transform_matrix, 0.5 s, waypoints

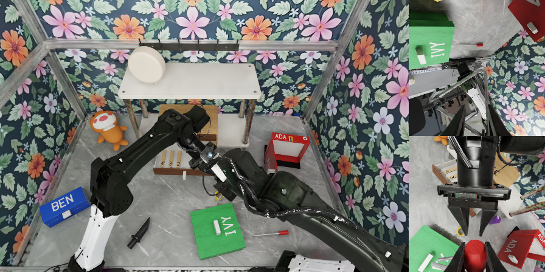R 233 -101 294, 69 32 -65, 65 -66 37, 23. L 275 -98 221, -40 -68 -61, 55 -71 43, 28. Camera -130 -44 883, 64 -1 -76, 0 -100 1
right matrix: 0.311 0.649 0.694 0.233 0.679 -0.663 0.316 -0.101 0.665 0.373 -0.647 0.294; gripper: 0.023
left matrix: 0.731 0.552 -0.401 0.275 0.165 -0.713 -0.682 -0.098 -0.662 0.432 -0.612 0.221; gripper: 0.028

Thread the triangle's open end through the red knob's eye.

right matrix: 0.252 0.632 0.733 0.237 0.571 -0.709 0.415 -0.094 0.782 0.314 -0.539 0.310; gripper: 0.013
left matrix: 0.987 0.162 0.020 0.347 0.160 -0.938 -0.307 0.001 -0.031 0.306 -0.951 0.194
